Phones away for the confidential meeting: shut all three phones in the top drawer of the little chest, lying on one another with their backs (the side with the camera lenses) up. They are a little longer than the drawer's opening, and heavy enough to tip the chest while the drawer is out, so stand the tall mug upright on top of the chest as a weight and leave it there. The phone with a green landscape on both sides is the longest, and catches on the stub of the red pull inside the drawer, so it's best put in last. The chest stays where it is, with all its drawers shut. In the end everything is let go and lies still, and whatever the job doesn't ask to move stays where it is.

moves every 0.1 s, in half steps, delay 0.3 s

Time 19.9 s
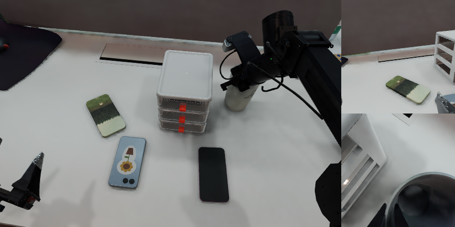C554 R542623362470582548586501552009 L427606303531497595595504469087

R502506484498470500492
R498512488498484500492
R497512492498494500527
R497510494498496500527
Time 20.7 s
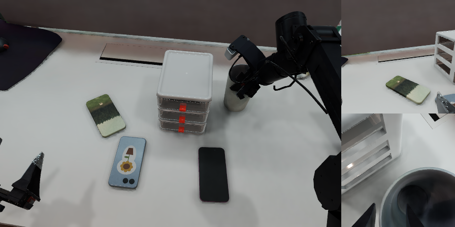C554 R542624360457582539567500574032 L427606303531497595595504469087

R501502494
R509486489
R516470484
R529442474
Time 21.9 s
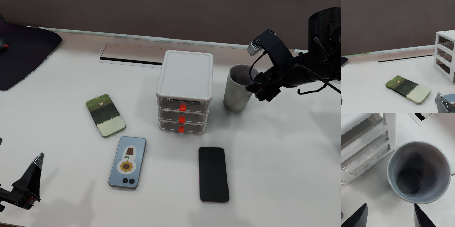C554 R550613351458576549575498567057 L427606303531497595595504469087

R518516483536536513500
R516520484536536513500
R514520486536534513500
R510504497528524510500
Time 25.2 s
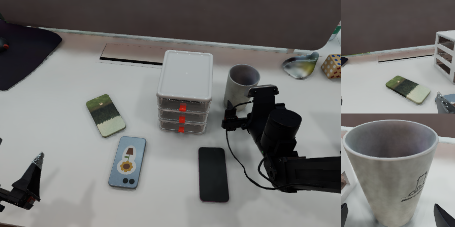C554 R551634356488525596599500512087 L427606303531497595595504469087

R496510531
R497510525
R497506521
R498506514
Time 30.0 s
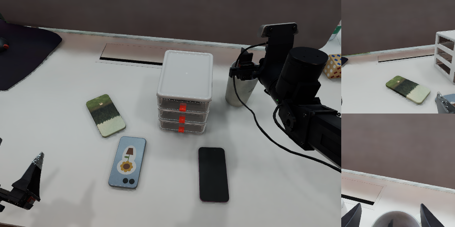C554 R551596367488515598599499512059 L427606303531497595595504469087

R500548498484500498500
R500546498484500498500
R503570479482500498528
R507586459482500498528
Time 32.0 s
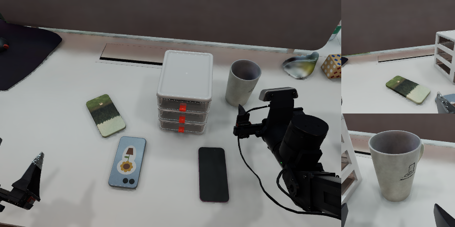C554 R554625343488527596599500512087 L427606303531497595595504469087

R503534492492500499500
R503536492492500499500
R501536492492500499500
R501532492492500499500
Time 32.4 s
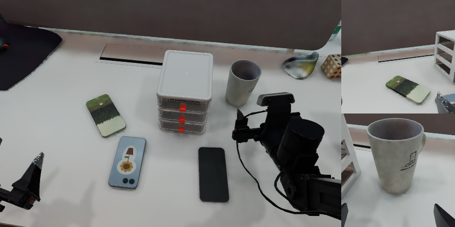C554 R554628343488529595599500512087 L427606303531497595595504469087

R501526494494500501500
R501520494
R501520494494498501500
R501518494494498499500
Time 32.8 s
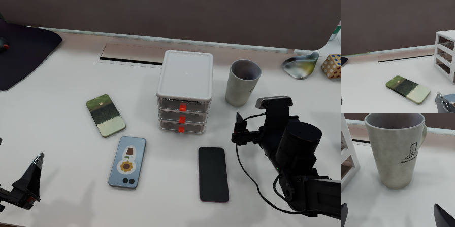C554 R554631342488530595599500512087 L427606303531497595595504469087

R499520494494500499500
R499518494494500499500
R501514496
R500506498
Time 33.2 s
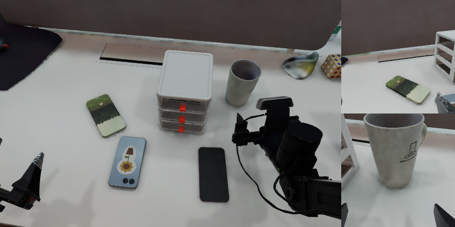C554 R555632342488530595599500513087 L427606303531497595595504469087

hold
hold
hold
R498498531504500501500
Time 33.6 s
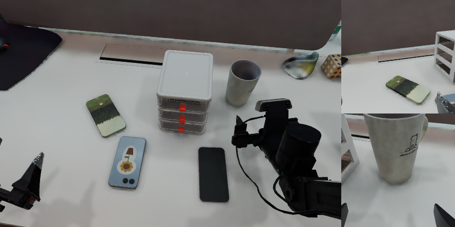C554 R555633342488532594599500513087 L427606303531497595595504469087

R494494559508500501500
R492488578512500502500
R493484551510502501500
R495494551508502501500
R492504564
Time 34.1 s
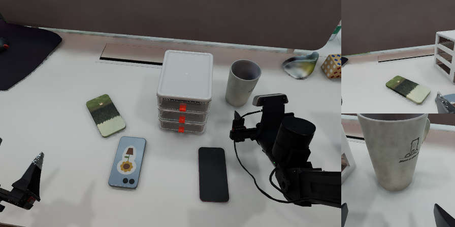C554 R554634348488531594599500513087 L427606303531497595595504469087

R491510570
R494504543
R495504535
R495506539
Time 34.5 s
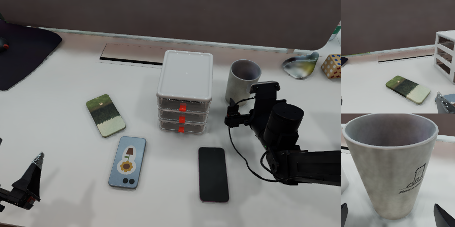C554 R553635360488527595599499513087 L427606303531497595595504469087

R495508537
R496506529
R497502525
R496500519
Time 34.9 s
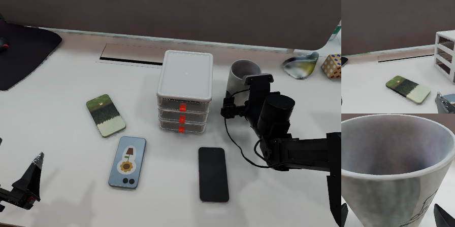C554 R552637367488527595599499513087 L427606303531497595595504469087

R498500514
R498498512
R499496508500502502473
R499496504500502502473
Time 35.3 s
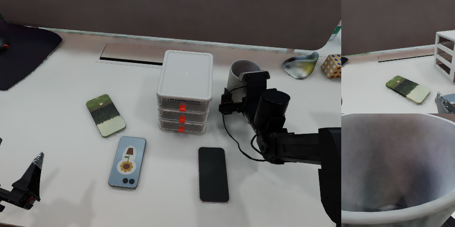C554 R551638371488527595599499513087 L427606303531497595595504469087

R499494504502500502484
R499496504502500502484
R498494502502500502484
R500484502
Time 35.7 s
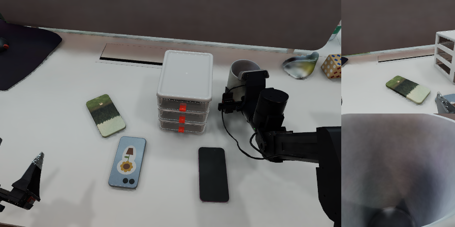C554 R551639372488528595599499513077 L427606303531497595595504469087

R498474502
R498476502
R500480502
R498480502
R498480502
R499480504
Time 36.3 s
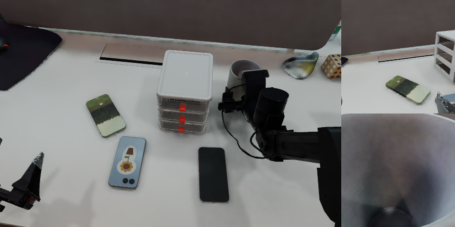C554 R551639372488529595599500512077 L427606303531497595595504469087

R499480504
R498480502
R499480504
R501482504
R501484504
R501484504
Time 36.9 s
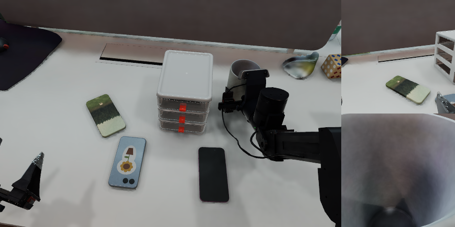C554 R551639372488530595599500512077 L427606303531497595595504469087

R501486504
R501488504
R500492502
R500496502
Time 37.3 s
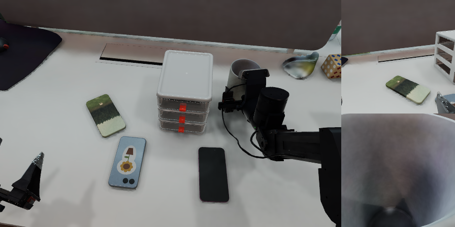C554 R551638372488529595599500512077 L427606303531497595595504469087

hold
hold
hold
R500482500
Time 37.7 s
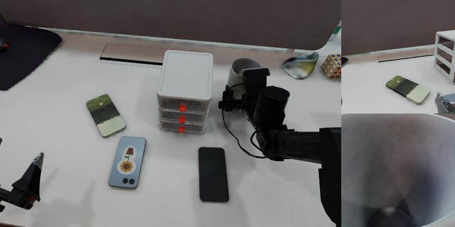C554 R551637372488528595599500512077 L427606303531497595595504469087

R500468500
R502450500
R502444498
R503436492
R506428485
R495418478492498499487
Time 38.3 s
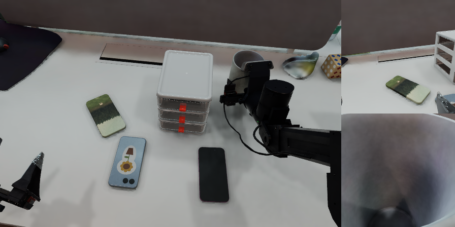C554 R551629373488526596599500512077 L427606303531497595595504469087

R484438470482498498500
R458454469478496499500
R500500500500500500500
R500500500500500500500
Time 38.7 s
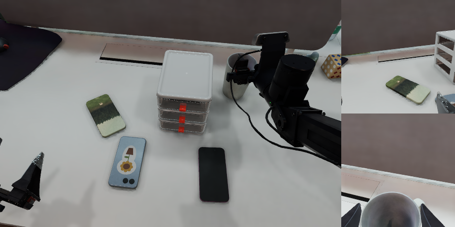C554 R551604372488518598599499512060 L427606303531497595595504469087

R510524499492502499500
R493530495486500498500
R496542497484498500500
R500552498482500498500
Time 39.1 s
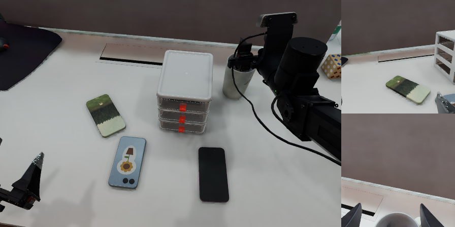C554 R549592371487512598599498513059 L427606303531497595595504469087

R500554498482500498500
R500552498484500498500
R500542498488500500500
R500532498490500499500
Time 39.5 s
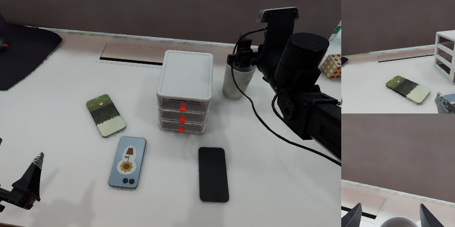C554 R548590370487512598599498513059 L427606303531497595595504469087

R500518500
R500508500
hold
hold
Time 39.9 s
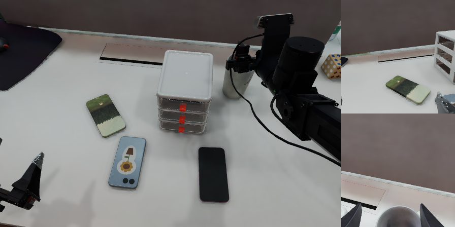C554 R548595370487517598599499513059 L427606303531497595595504469087

hold
R506524483500498500529
R512548466498498500529
R513548464498498500518
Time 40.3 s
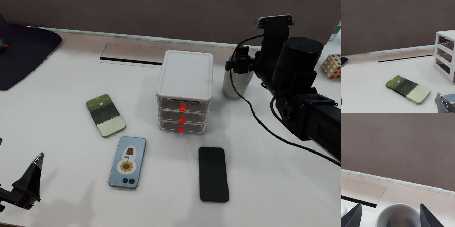C554 R548596370487518597599499513059 L427606303531497595595504469087

R515532462502498500500
R514530458504496499500
R513532460502496500500
R513536462500496500500
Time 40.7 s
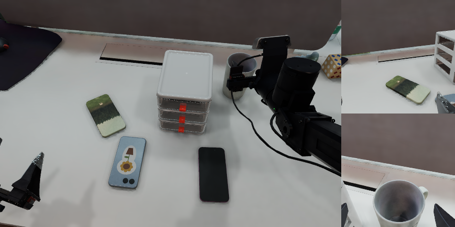C554 R550607364486523596599500514087 L427606303531497595595504469087

R511532462
R510532466502496500500
R507516479
R505512491504496499500
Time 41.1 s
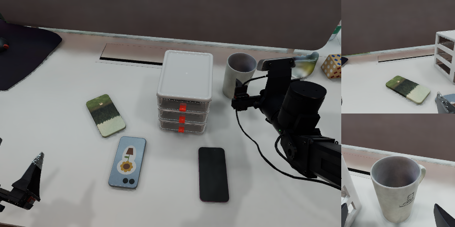C554 R553615356485524596599500516087 L427606303531497595595504469087

R501516496502496498500
R502524498
R502522498
R502516498500498500500
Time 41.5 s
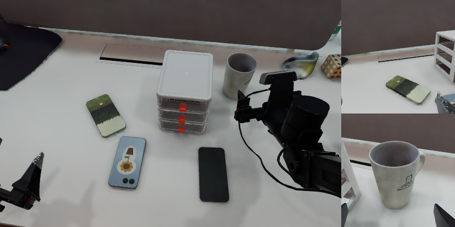C554 R554620353483524596599500517087 L427606303531497595595504469087

R500512498
R502514498
R502516498500498500500
R502514498
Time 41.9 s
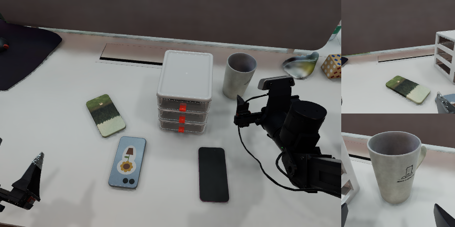C554 R555624352483525595598500518087 L427606303531497595595504469087

R500506500
hold
hold
hold
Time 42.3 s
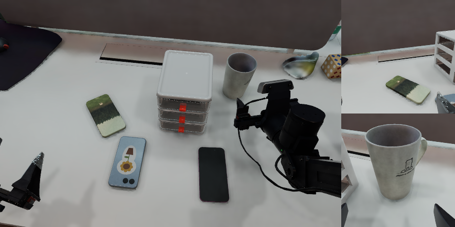C554 R555627352482526595598501518087 L427606303531497595595504469087

R494506527500498498500
R489514556
R487522570
R490520544
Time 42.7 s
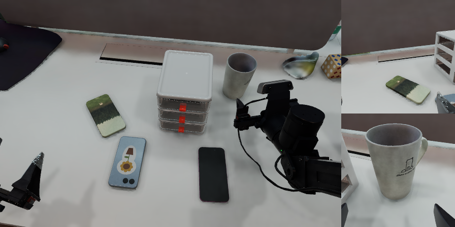C554 R555627353482526595598500519087 L427606303531497595595504469087

R492518543
R490518558
R486522564
R491518538
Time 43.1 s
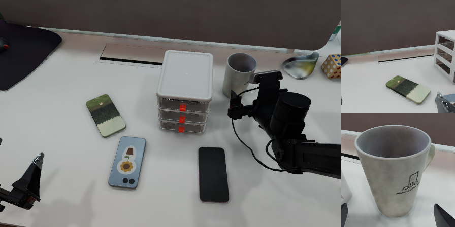C554 R553630364481526595598500520087 L427606303531497595595504469087

R494514531
R497510535
R494512533
R493512525
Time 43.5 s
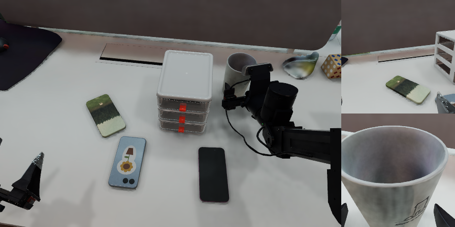C554 R551633373481526595598499520087 L427606303531497595595504469087

R495508521
R496506515
R497506510
R497506510
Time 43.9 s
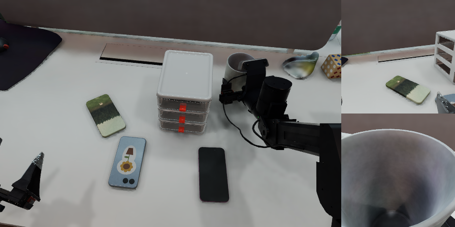C554 R550635379481526595598499520087 L427606303531497595595504469087

R499504508498500500465
R498502502498500500465
R500502500500500500475
R500502500500502500475
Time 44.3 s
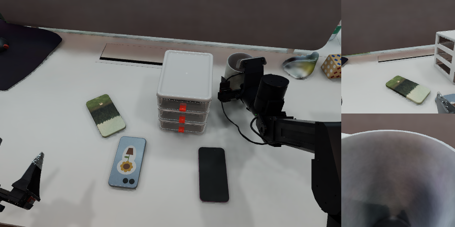C554 R550636381481526595598499520083 L427606303531497595595504469087

R500502500500502500475
R500490500
R500480500
R500484500
R500486500
R500484500
R500486502
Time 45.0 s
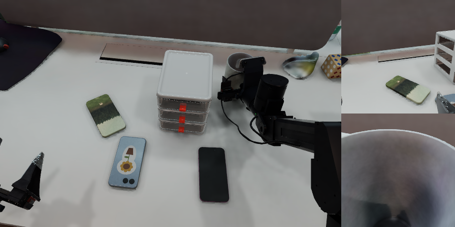C554 R549636381481527594598499520079 L427606303531497595595504469087

R500484502
R500486502
R498486502
R498488502
